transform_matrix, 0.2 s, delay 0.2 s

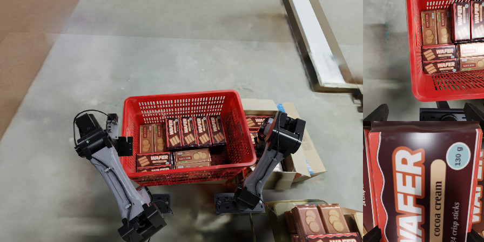R 274 -399 432, -6 -29 -96, -100 1 6, 77. L 180 288 765, 36 0 -93, 2 -100 0, 91. Camera -104 46 1480, 48 0 -88, -1 -100 0
right matrix: 0.008 -0.998 -0.059 0.274 -0.957 0.009 -0.290 -0.399 0.291 0.058 -0.955 0.432; gripper: 0.077
left matrix: 0.932 0.020 0.362 0.180 0.020 -1.000 0.004 0.288 0.362 0.004 -0.932 0.765; gripper: 0.091

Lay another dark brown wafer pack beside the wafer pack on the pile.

right matrix: -0.008 -1.000 -0.004 0.286 -0.943 0.008 -0.332 -0.411 0.332 0.001 -0.943 0.542; gripper: 0.072
left gripper: 0.092
